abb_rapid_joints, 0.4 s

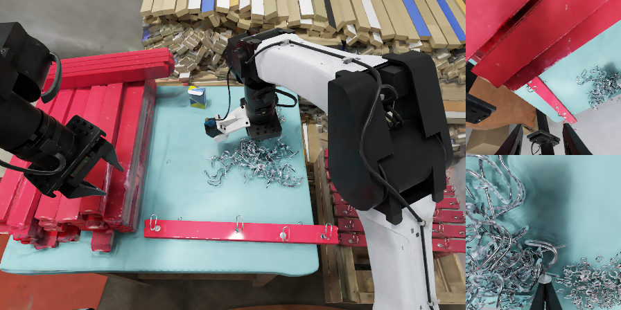R joints 25 134 106 -65 5 -76, 403 -53 26, 1 -9 -100, 98 20 -1, 4. L joints 6 82 71 -81 17 -51, 231 203 173, 0 -29 -96, 83 -53 16, 42. Camera 56 5 569, 48 1 -88, 1 -100 0
T_ROB_R: MoveAbsJ [25.4,133.6,106.4,-64.7,4.9,-76.4], vmax, fine, tool0;
T_ROB_R: g_MoveTo 4.0;
T_ROB_L: MoveAbsJ [5.6,81.8,70.8,-80.8,17.2,-50.5], vmax, fine, tool0;
T_ROB_L: g_MoveTo 41.8;

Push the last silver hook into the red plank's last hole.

T_ROB_R: MoveAbsJ [25.4,133.6,106.5,-64.9,4.9,-76.4], vmax, fine, tool0;
T_ROB_R: g_MoveTo 0.0;
T_ROB_L: g_MoveTo 41.7;
